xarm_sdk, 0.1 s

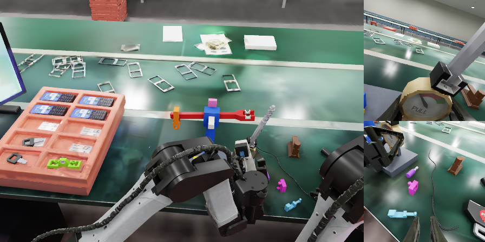R 269 -337 67, 77 47 -43, 57 -82 11, 16. L 377 -160 83, 100 3 3, 2 -96 28, 58. Camera -262 -45 730, 76 8 -64, 10 -99 0
right.set_servo_cartesian([269.3, -337.3, 67.0, 166.0, -63.5, 47.2])
right.set_gripper_position(150)
left.set_servo_cartesian([377.5, -160.1, 82.8, 83.5, -73.7, 97.8])
left.set_gripper_position(529)

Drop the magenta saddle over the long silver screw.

right.set_servo_cartesian([269.4, -337.2, 67.2, 166.0, -63.5, 47.2])
right.set_gripper_position(155)
left.set_servo_cartesian([376.8, -155.8, 82.4, 89.0, -67.0, 90.7])
left.set_gripper_position(152)
